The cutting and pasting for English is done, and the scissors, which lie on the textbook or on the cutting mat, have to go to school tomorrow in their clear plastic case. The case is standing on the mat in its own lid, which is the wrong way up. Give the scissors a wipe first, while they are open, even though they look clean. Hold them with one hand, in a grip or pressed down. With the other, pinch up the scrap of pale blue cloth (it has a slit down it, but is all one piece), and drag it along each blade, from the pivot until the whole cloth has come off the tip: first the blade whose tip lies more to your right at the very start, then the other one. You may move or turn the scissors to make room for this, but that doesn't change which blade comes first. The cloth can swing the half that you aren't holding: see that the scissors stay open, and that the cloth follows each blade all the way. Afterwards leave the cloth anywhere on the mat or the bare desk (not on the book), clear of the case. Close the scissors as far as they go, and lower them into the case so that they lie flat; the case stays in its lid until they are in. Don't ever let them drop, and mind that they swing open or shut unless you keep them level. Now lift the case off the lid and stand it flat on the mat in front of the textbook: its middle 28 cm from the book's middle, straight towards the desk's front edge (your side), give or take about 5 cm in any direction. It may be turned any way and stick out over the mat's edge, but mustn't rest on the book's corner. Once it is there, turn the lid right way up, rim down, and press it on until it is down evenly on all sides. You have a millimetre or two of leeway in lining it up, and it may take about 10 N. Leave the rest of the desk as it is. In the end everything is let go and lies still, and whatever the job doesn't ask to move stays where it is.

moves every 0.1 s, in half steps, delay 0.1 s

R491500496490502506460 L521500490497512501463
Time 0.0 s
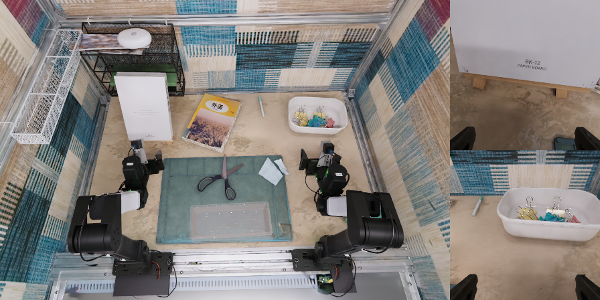C562 R580725370497526596600501503089 L419731369494546589599495510089

R480500490479506514460 L539500479494524504463
R464498482463512529475 L575500462489546508481
R453498479449518539495 L606494450490564511500
R448514470434524543500 L628496441490576511500
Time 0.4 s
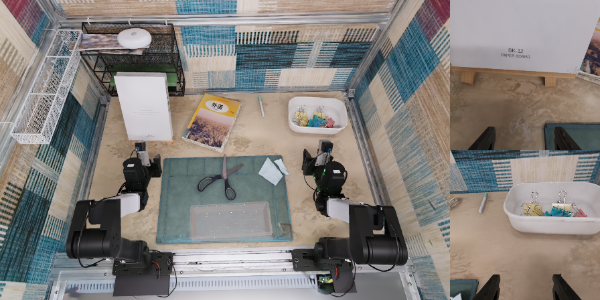C562 R576722368495533594600509502046 L424732366503549587600497498052

R450536457422530544500 L634504433486582511500
R450550444412538537500 L634510428486584511500
R451550433411544529500 L636510425487586509500
R448540429415552518500 L636504425490588506500
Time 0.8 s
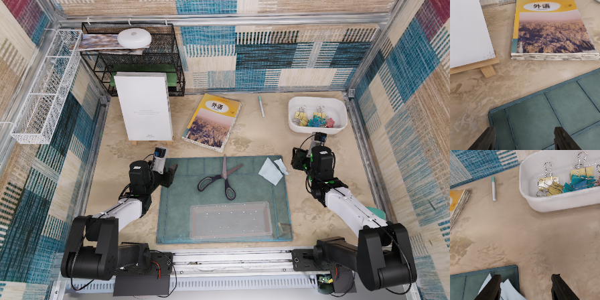C562 R564720366493559581595528488045 L444732357533554577592500460052

R452538427416556507500 L637496428494588504500
R453536420420564489500 L616486442500574500500
R456526418427568477500 L596484452504562497500
R470518422441562470500 L557488471502540496500
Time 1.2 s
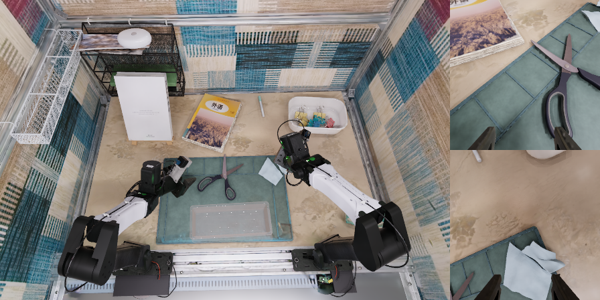C562 R548723360501584554588524460045 L463733347559558555569499427052

R490512430454556468500 L532490485501524498500
R521506444471542472500 L517488497501514498500
R533500461482528478500 L513486500504510497500
R534496472490518484500 L513486502504508497500
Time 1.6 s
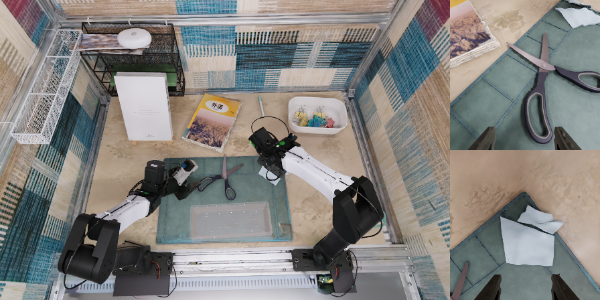C562 R541725353518593532579506439045 L467733344565559548560499420052

R525494486496510487500 L511488501502506496500
R516494495498506490500 L508488502
R514494498500504491500 L506492501
R510494498500502491500 L504498500
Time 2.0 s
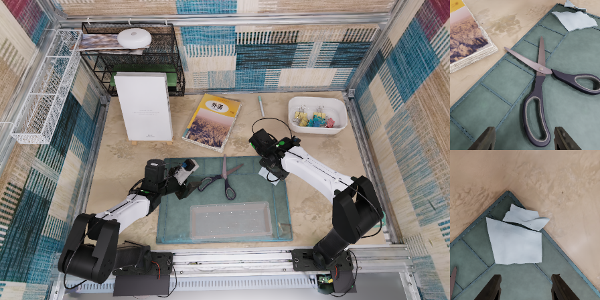C562 R544725350523593529576502435045 L468732344567557547558499419052

R507498499499500493500
hold
hold
hold
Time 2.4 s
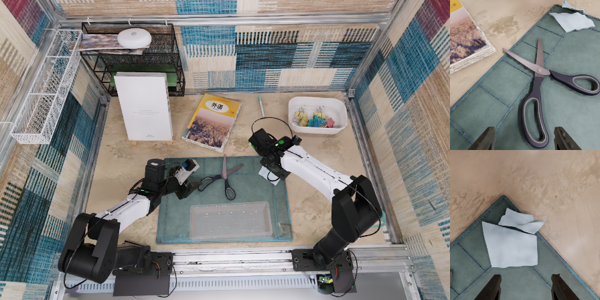C562 R545724350527592529575499434045 L468732344567557547558498418052

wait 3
R501516498 L508514502502496501500
R502532496499500502500 L518530504502494501500
R507564490 L530552508502490501500
R512592486496500503500 L532570512502484501500
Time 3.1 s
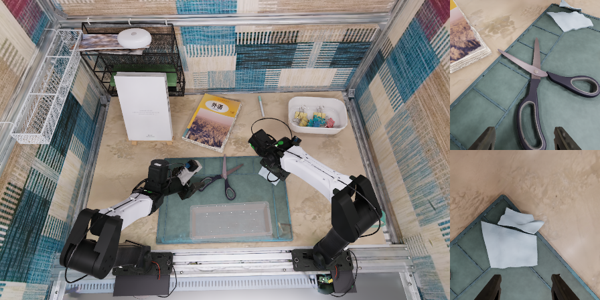C562 R545726350527592529575499434045 L471734344568558545556498417052

R512598490 L522560518504484500500
R507592499499500506500 L513540527510484498500
R500570509503500508500 L504512533513486497500
R500558513504500509500 L500514522507488499500
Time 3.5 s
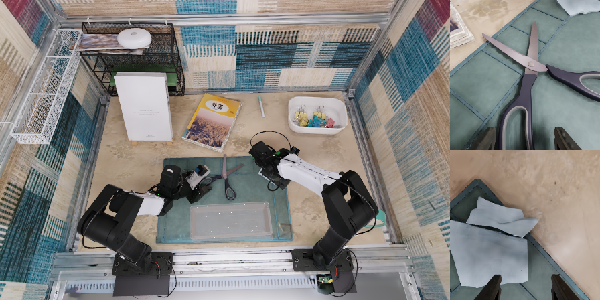C562 R548740347529592526575495434045 L476745344566560546559497419052

R500540513503500508500 L497504514507492499500
R502532510501500507500 L496498513507492499500
R502522505499500506500 L495496511505494498500
R504516497 L495498506504494500500
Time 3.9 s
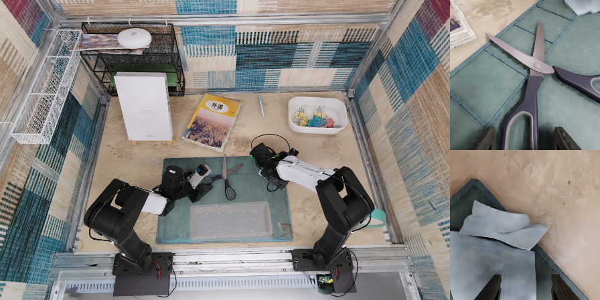C562 R547745349527592528575498434045 L477747346565558548560498420052

R504514493 L494500504
R504514491 L492500503
R504514491 L493502501
R505514489 L494504499
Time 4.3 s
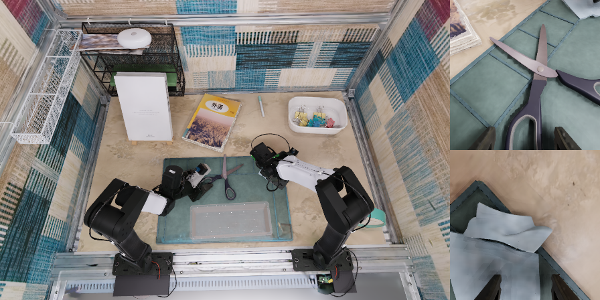C562 R547745350526592529575499434045 L477746347565557550561500421052

R504512491 L495504497
R503508495 L496504498
R501502498
hold
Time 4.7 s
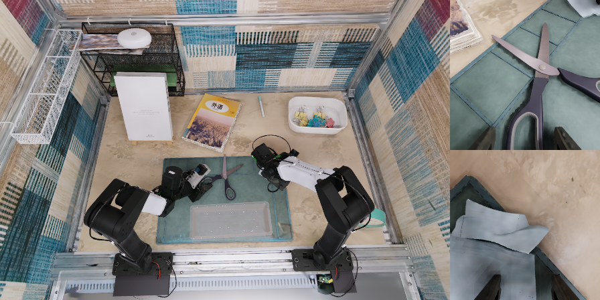C562 R548747349526593527575499434045 L476746347564558551562500422052

hold
hold
R499502497500500500460 L501502498498500499460
R499502497500500500460 L501500498498500499460
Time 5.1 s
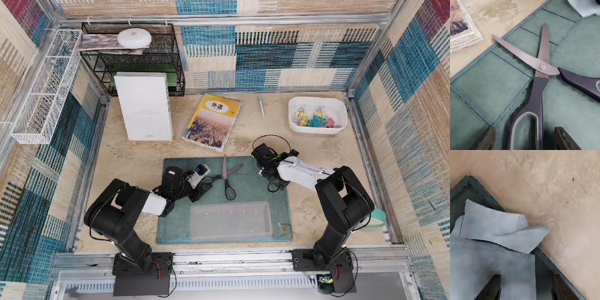C562 R547747349525593528575500434035 L476746347564558551562500422043

R504502493496500498475 L501500498500500500466
R503504495496500498492 L499504497499500502467
R502502496496500498492 L499504497499500502467
R502502496496500498492 L499504497
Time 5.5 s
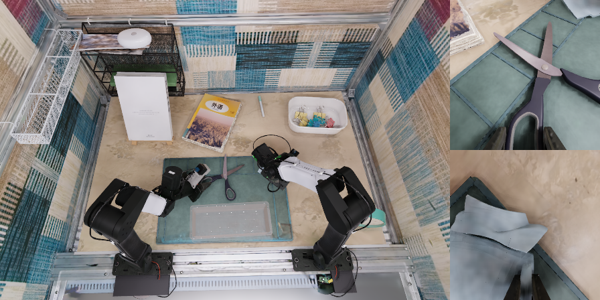C562 R547747349524593529575501434009 L476746347564557551562499422034

R502502496 L499504497
R502502496 L499504497
R502502496 L499504497
R502502496 L499504497
R502502496 L499504497
L499504497
L499504497
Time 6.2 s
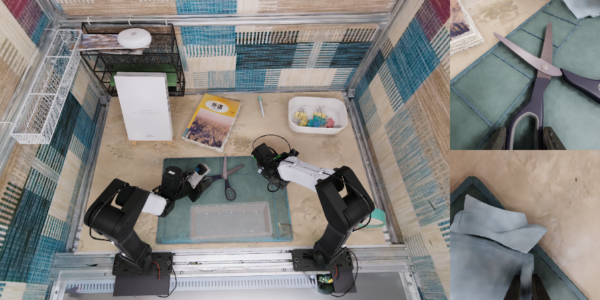C562 R547747349525593528575500434009 L476746347564557551562499422034

L499504497
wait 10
R501484498 L499490497
R501466498 L499478497
R500434500 L503458499
R496402507 L507438504
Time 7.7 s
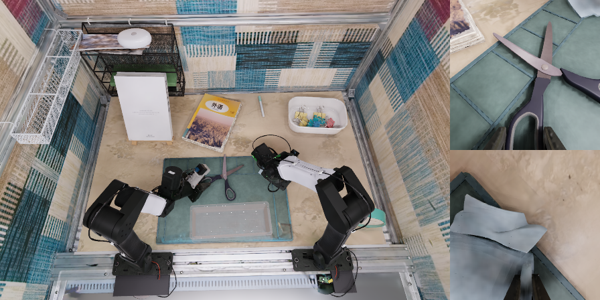C562 R548746347526594524575496434009 L476746346563559550563499422034

R493372519513500504492 L547434523504504497490
R490356524517500506492 L584436547508506493490
R462380526521488517492 L603446558509520491490
R436410526522476527492 L598460558507530490490
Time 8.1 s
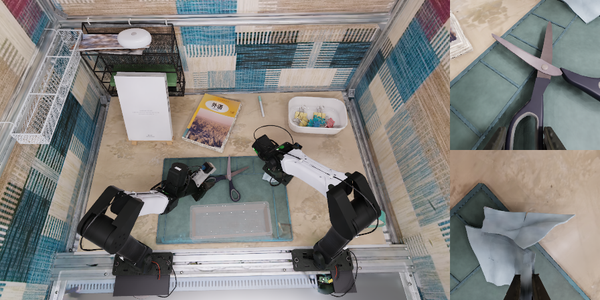C562 R548732348525594522575495435009 L483742346564562546559499419033

R402440531528462538492 L587466550507544490490
R370450540534450548492 L585462540508558488490
R371454547539452551492 L587460532507568486490
R385456547539458547492 L585460527505572485490
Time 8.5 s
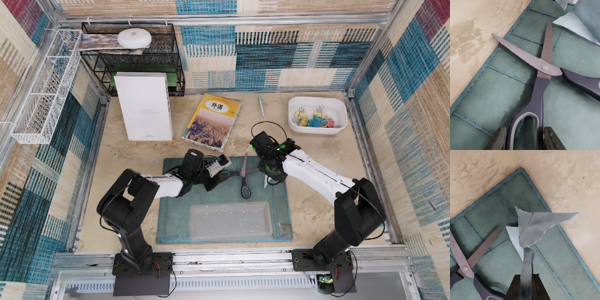C562 R537728348508596528585508448009 L495743353571563531541498409033

R418454544534472535492 L580462520504574487490
R439450541531484527492 L575466511503574486490
R456448538528492521492 L561476504502564487490
R464450536527494518492 L547490492497554487490
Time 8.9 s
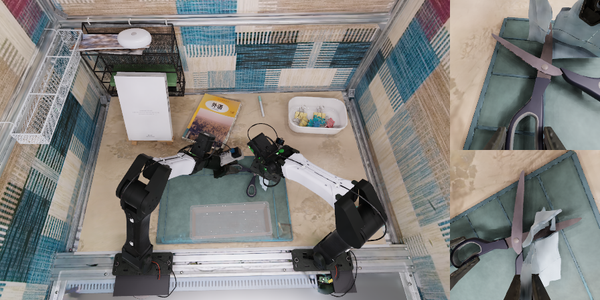C562 R529729349494595531589519459009 L508742360579561508510500400033

R466448537528496516492 L527508482494538490490
R467448539530496517492 L514518480494526490490
R470450541530498517492 L509518478494518490490
R472452542528500516492 L507518481493512492490
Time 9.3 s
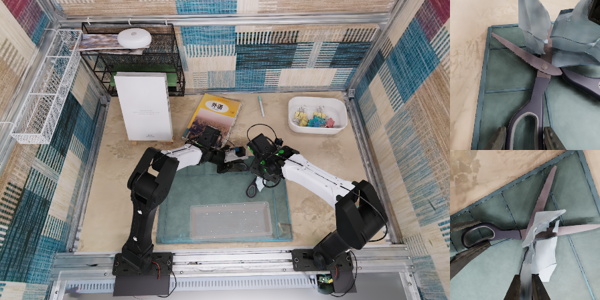C562 R528728348492595531590520461009 L512745362581559496494501400033

R473458545526502515492 L508512484494510495490
R475468541523502512492 L505512485495508497490
R484480532516502508492 L505512485494506499490
R497500510 L504512487494506499490
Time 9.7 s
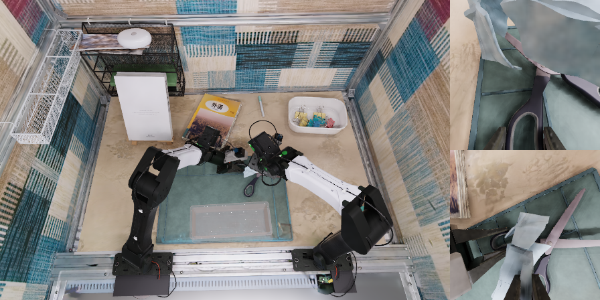C562 R525722353486589542588531465009 L512745361582557494491502400033

R503512495495500497492 L504512487494504499490
R507514490491500496492 L504512487493504501490
R507514490491500496492 L504512487491504500490
R505514489491500496492 L503514486491504500490
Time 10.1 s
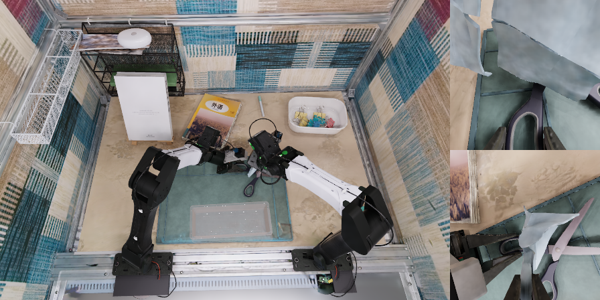C562 R524721355484588545588533465009 L512745361582557494491502400033

R505516489491500496492 L504512488493504501490
R504514491493500496492 L504512488493502501490
R503510495 L504512488493502501490
R502504496 L504512488493502501490
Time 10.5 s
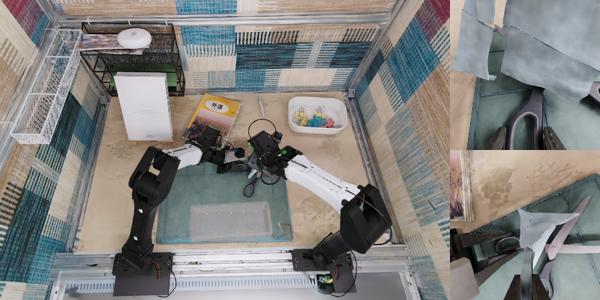C562 R525722354486589543588530464009 L512745361582557493490502400033

L504512488493502501490
L504512488493502501490
L504512488493502501490
L504512488493502501490
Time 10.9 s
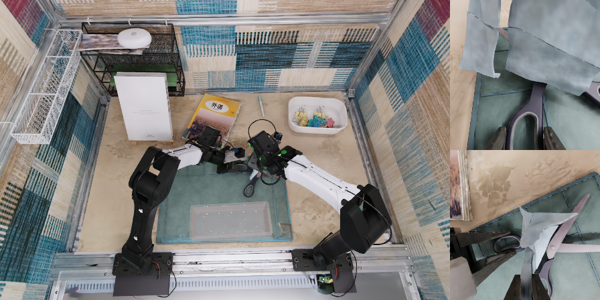C562 R525722354486590542589530464009 L512745361582557493490502400033

L504512488493502501490
L504512488493502501490
R504514500 L504512488493502501490
R512526499 L504512488493502501490
R523552498 L504512488493502501490
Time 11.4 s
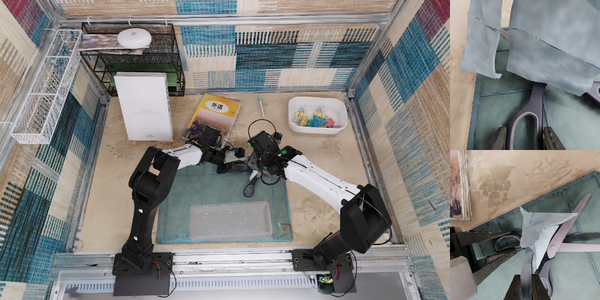C562 R525723353486590542588530465009 L512745361582557493490502400033

R535570497 L504512488493502501490
R541574498 L504512488493502501490
R538566501505498503492 L504512488493502501490
R535556502507498504492 L504512488493502501490
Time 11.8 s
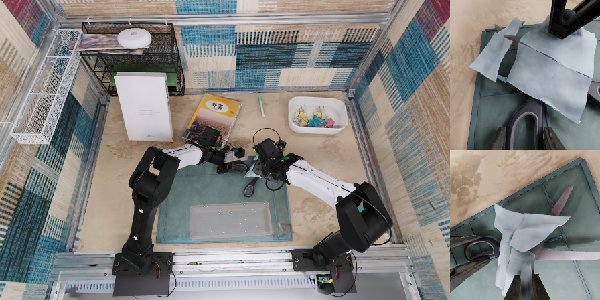C562 R531735351489592539589527462009 L512745361582557493490502400033

R537550503509496504492 L504512488493502501490
R546536498508496502492 L504512488493502501490
R556524495508496497492 L504512488493502501490
R578514483504498488492 L504510488494502499490
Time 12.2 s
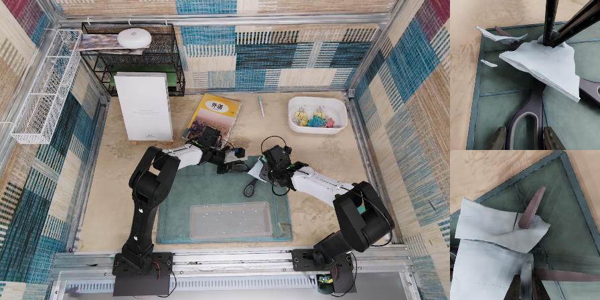C562 R537742351487591540588529463009 L512746361582557493491501400033

R590514471497498483492 L504510488494504499490
R597514463493496479492 L501510489494504499490
R599514458491496478492 L501510489494504499490
R599510454490494475492 L500510491
